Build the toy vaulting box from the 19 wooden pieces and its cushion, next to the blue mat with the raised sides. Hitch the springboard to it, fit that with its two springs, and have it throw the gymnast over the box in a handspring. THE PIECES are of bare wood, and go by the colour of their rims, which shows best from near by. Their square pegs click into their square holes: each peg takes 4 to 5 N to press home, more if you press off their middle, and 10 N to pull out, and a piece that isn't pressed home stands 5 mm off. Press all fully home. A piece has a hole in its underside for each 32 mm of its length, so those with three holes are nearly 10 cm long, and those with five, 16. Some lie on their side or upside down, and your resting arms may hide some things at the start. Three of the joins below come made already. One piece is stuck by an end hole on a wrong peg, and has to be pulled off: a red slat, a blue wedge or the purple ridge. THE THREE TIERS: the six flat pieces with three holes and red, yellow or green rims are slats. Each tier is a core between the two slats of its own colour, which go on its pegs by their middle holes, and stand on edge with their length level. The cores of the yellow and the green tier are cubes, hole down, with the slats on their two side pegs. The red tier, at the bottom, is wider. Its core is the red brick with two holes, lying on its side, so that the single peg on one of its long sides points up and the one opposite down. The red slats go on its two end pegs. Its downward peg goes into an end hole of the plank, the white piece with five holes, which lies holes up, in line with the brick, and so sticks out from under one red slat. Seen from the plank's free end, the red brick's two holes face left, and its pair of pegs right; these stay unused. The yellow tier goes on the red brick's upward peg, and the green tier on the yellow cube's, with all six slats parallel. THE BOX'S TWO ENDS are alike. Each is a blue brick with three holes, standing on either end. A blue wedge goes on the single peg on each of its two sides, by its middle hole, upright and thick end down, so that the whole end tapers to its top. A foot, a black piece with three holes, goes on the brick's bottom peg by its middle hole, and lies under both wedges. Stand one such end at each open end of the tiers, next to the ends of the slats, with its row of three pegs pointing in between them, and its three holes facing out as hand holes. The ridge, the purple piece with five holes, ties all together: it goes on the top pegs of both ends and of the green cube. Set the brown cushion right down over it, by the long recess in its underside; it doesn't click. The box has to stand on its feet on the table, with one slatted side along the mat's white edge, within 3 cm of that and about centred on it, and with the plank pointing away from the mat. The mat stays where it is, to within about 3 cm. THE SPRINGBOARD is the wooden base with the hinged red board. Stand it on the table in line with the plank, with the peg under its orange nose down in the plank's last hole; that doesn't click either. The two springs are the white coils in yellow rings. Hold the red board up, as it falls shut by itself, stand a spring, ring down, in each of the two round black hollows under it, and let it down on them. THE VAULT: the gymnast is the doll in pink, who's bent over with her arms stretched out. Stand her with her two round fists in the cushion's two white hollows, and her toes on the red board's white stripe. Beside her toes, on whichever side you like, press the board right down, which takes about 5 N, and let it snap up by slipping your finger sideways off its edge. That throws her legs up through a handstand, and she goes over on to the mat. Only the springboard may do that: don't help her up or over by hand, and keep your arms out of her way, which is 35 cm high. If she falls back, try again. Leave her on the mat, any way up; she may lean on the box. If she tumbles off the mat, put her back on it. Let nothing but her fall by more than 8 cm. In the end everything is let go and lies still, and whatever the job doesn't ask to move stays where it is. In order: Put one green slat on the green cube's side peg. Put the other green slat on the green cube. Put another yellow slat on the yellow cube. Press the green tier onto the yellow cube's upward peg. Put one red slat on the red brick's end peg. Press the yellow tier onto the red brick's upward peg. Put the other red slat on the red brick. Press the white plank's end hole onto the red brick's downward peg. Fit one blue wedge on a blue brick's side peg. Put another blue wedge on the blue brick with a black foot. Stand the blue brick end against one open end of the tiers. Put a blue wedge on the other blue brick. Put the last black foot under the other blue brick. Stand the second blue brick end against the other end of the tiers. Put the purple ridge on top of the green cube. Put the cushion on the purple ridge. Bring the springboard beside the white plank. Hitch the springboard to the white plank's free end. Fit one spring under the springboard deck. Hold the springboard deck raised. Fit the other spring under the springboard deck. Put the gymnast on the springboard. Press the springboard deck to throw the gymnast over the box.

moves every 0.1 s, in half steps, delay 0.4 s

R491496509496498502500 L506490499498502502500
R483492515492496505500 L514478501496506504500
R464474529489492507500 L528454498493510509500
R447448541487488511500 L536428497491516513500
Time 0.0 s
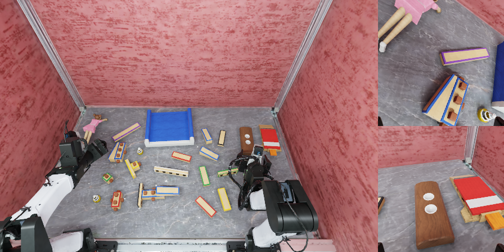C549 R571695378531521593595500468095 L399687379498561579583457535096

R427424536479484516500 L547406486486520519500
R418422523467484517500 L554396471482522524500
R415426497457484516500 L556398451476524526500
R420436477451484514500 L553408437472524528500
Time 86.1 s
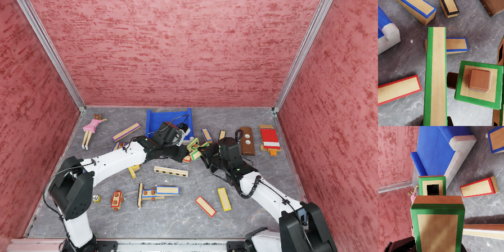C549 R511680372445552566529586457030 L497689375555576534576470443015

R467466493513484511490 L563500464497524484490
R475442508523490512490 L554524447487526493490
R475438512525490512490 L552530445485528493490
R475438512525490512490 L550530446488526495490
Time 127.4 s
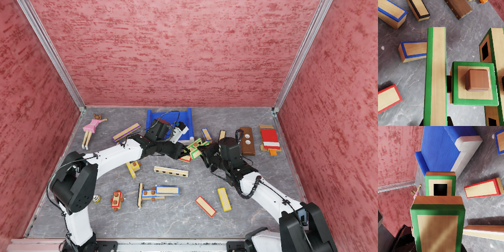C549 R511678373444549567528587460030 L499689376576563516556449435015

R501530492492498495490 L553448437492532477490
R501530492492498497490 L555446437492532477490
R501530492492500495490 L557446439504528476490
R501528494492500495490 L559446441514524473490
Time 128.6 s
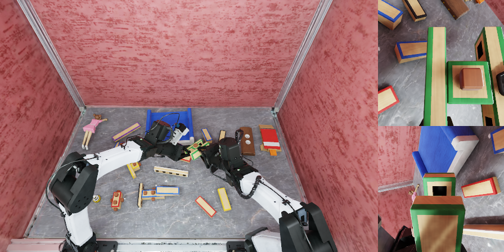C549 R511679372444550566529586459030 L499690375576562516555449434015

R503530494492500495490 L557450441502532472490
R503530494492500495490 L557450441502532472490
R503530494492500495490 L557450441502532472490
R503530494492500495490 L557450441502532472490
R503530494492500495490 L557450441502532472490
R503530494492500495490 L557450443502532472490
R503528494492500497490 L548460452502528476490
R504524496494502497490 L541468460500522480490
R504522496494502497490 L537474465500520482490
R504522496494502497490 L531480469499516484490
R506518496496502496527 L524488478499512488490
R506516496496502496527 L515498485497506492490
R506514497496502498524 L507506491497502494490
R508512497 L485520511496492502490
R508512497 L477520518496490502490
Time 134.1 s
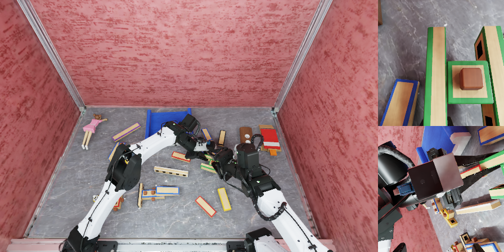C549 R521670359444550566529586459056 L522707379567571480466506406015

R504504502 L485544485482502506490
R504504502 L485544485482502506490
R504504502 L485540485484500505490
R504504502 L485536485484500503490
R504504502 L485536485484500503490
R504504500 L485536485484502505490
R504504500 L485534485484502505490
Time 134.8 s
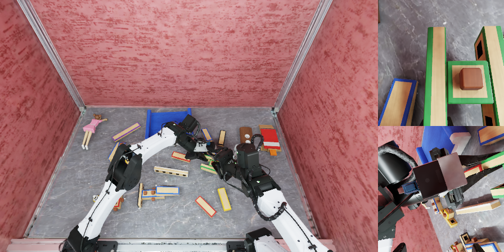C549 R521670359444550566529586459056 L522708379567571480466506406015

R502504500 L485534485484500505490
L485534485484500505490
L485534485484500505490
L485534485484500505490
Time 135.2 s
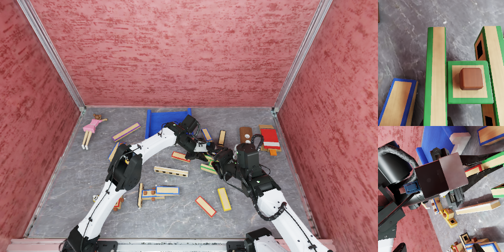C549 R521670359444551565529586459056 L522708379567571480465506406015

L485534485484500505490
L485534485484500505490
L485534485484500505490
L487532485486500505490
L489526489488500505490
L491516493492500503490
L494510497
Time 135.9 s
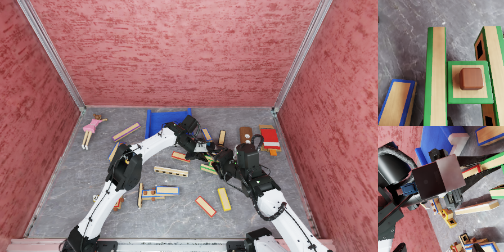C549 R521671359444551565529586458056 L521709378567571478465504406015

L496508498
L494510499
L494518499
L494526501
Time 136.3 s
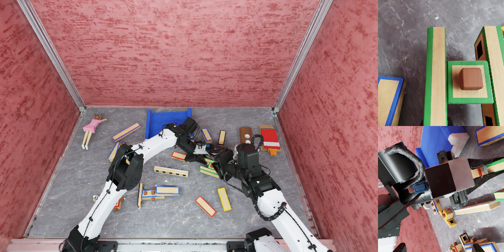C549 R521671359444551565529586458056 L521711377566571476465501406015

L494534501
L494536503
L496536502
L496526504
L496524504
L496524504
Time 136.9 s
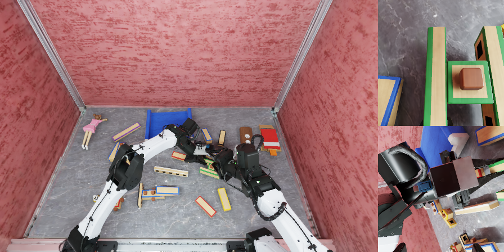C549 R521671359444551565529586458056 L520714376565571475465500406015

L496522504
L494522504500500498490
L494520504
L494516503
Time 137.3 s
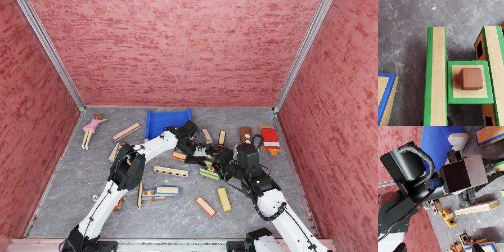C549 R521671359444551565529586458056 L521716376565571475465500406015

L497508506
L497506506
L497504506
L496504504
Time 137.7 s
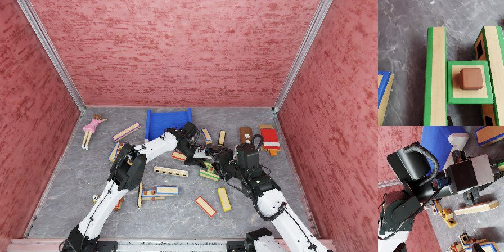C549 R521671359444551565529586458056 L520719376565571475465499407015

L494506504
L494506504
L494506504
L494506504
L494506504
L494506504
L494506504
L494506504
L494506504
L494506504
L496506502
L498506500
L500504498
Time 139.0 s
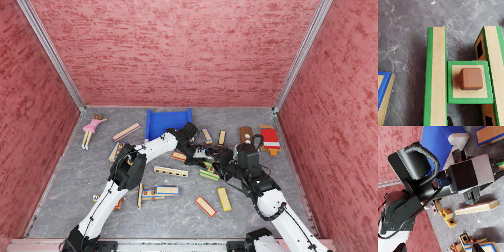C549 R521671359444551565529586458056 L520719377566571475464500407015

hold
hold
hold
hold
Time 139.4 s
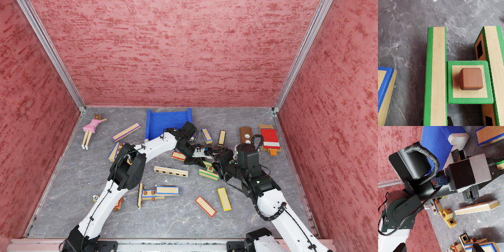C549 R521671359444551565529586458056 L520719377566571475465500406015

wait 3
L500502498500500502527
L500502498500500502527
L500502498500500502522
L500504498
L500504498
hold
R502504498500498496500 L494496501
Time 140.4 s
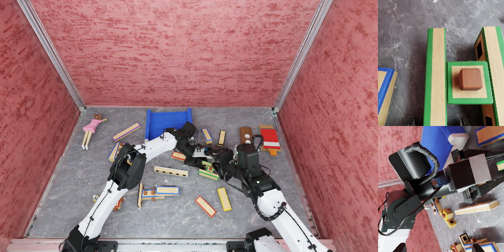C549 R521671359444551565529586458056 L520719377567570475465500406041

R504510498497496490500 L490490503
R505520494496494482500 L482478506
R509530489494490474500 L475466508
R513538483491486465500 L463448513
R514544479488482457500 L453430518
R514538477488478457500 L440414523502492504500
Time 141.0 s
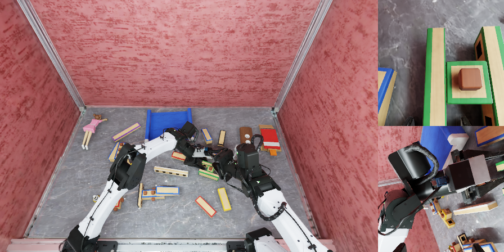C549 R521672359445552565533585459056 L520719377566570474464500407041

R514532477488478459500 L430396526504488506500
R510528477489478463500 L432386526508488505500
R510526473489478465500 L423394519509484509500
R510526473487476465500 L415414511507480515500
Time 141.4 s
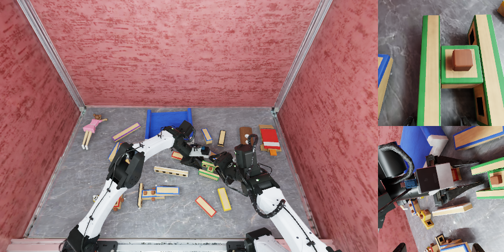C549 R524679357452565559550576457056 L514718378565571472465495407041

R512524473487478467500 L412434506506476520500
R512524473487476467500 L408446506506472524500
R513526469485474467500 L404452506506468526500
R512522473485476471500 L416456505508470523500
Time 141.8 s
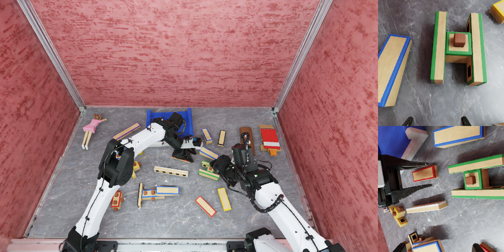C549 R526684353458575551566564460056 L503707381565572476471494404041

R512520471485474471500 L414458507510468523516
R511520469485472469500 L410462508510466523516
R510516471486474473500 L418464507510468521508
R511518469483472471500 L412464509512466521500
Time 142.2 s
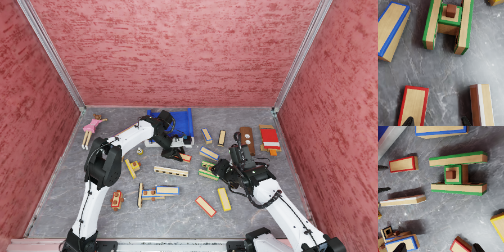C549 R528688350465583543579551465056 L490704380559578482484489402041

R515518469481472471500 L410464510512464523500
R513516469482474473500 L416468509512466521500
R513516469482472473500 L413468511512466521500
R513516467480470472500 L409470510510464523500
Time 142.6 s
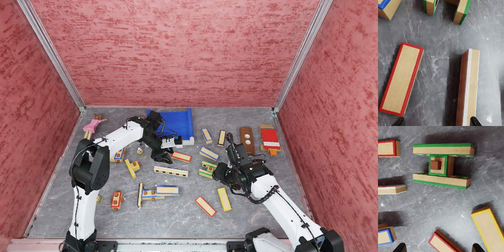C549 R529691346472589535588538473056 L478703378553584488498487401056

R513514469480472476500 L414474507510466521500
R515514467480470476500 L410472506510464523500
R517514464478470474500 L406472502508464525500
R515512467480472476500 L414472505508468523500
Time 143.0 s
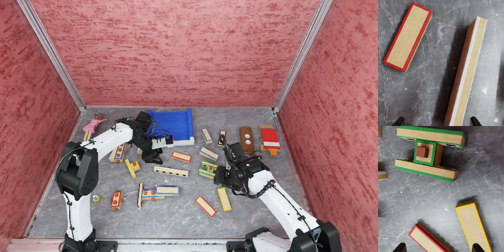C549 R531694343479594526595525483056 L465702377547588495513488402056

R515514467478472476500 L412476502508466523500
R517514466478472478500 L413484495506468524500
R515514469478474480500 L417486491506468522500
R512510473481480484500 L434482500508474519500
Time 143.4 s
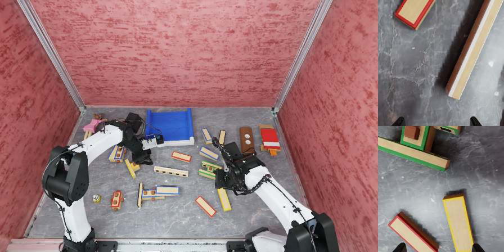C549 R533697340487598517599514496056 L453701376539592502529490405056

R510510475483482485500 L446484501510478517500
R510512477485484487500 L454488502509482515500
R508512477485486487500 L456492500509482513500
R508514477485490487500 L458490506509484513500
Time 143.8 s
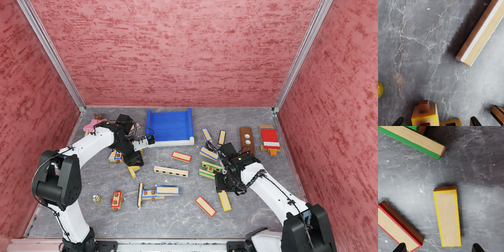C549 R534700337493599510600506507056 L443703374531595505541491409056

R508514475483490489500 L462486507511486511500
R508512475485494491500 L471480511511488511500
R508514475485496491500 L475482508511490509500
R508518475485496491500 L477486510511490509500
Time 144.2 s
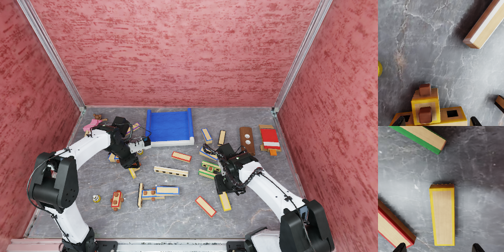C549 R535702337497600507599502514056 L439705373527596505546492412056

R508524475485496491500 L479490508511490509500
R508524475485498493500 L479486508511490509500
R508520475487498493500 L481482510511492507500
R506514477487498493500 L481476512511492507500
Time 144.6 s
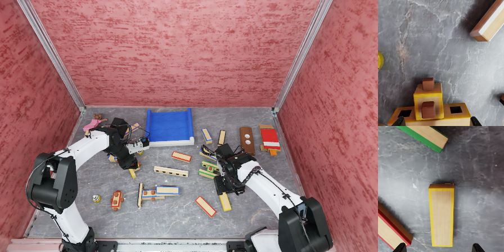C549 R535702337498600506599501516056 L437706373526596506548493413056

R506510479488500495500 L481476512511492507500
R506510477488500495500 L483476510511494507500
R504510478488500495500 L483476510511494507500
R504510478488500495500 L483476508511494507500
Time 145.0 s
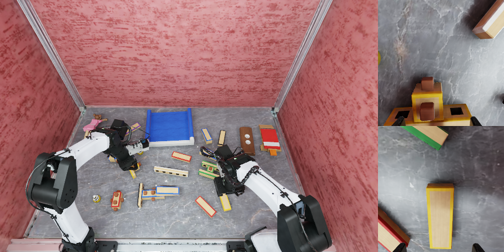C549 R536704336499600505599500517056 L437707373525597506549493413056

R506510477488500495500 L483476508511494507500
R506510477488500495500 L483476508511494507500
R506510477488500495500 L483476510511494507500
R506510477488500495500 L483474510511494507500
R506510477488500495500 L483474510509494507500
R506510477488500495500 L483474508509494507500
R504506480490500495500 L483474508509494507500
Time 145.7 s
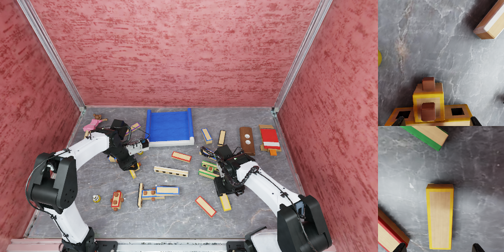C549 R536704336499600505598500518056 L437707373525597507549493413056

R503504486492500497500 L483474508509494507500
R501502490 L483474510509494507500
R503500492 L483474510509494507500
R503500492 L485478507508494505500
R501498492 L487480507508494505500
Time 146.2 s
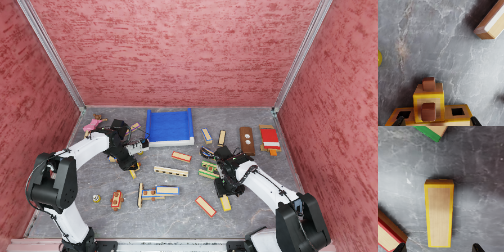C549 R536705335500600502598499518056 L437707373525597507549493413056

R501498494 L489480507506494505500
R501498494 L488482505506494505500
R501498494 L488484505506494505500
R501498494 L488484505506496505500
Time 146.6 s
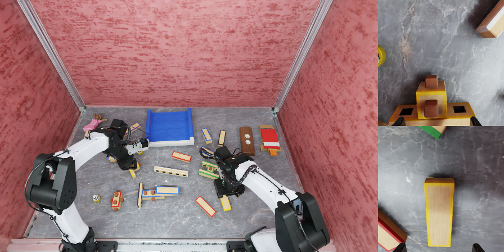C549 R536705334501600501598499518056 L436707373524597508550495413056

R501498494 L488484505506496505500
R502498496 L490484505506496505500
L490484505506496503500
L490484505506496503500
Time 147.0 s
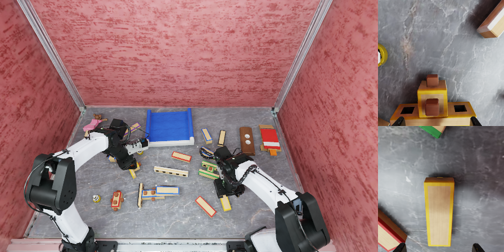C549 R536705334501600501598499518056 L436706373524597509550495414056

L490484505506496503500
L490484505506496503500
L490484505506496503500
L490486505504496504500
L492492503
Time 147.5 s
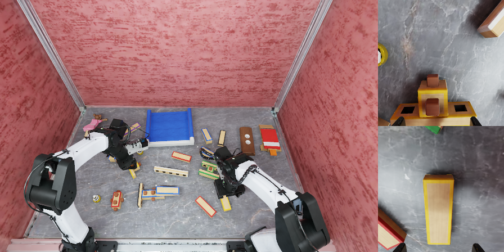C549 R536705334501600500598499518056 L436706373524597509550495414056

R498498502 L494498501
hold
R498498502
hold
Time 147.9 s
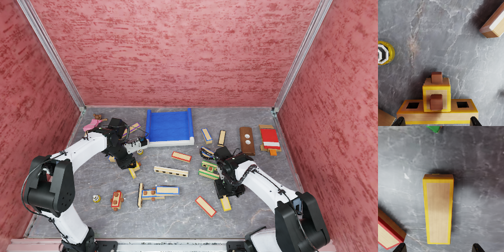C549 R536706334501600500598499518056 L435704374523597511551498414056

hold
R498506502 L502506502
R498514500 L502512504
R498520498 L503520506502500500500
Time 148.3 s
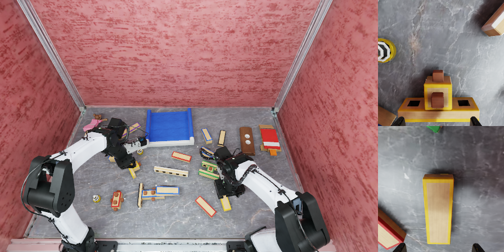C549 R536706334501600500598499518056 L435704374522597511552498414056

R498528496 L504526506
R499538494 L506536505
R500542496 L508542505
R500542498 L511548507
R498538502 L512550505
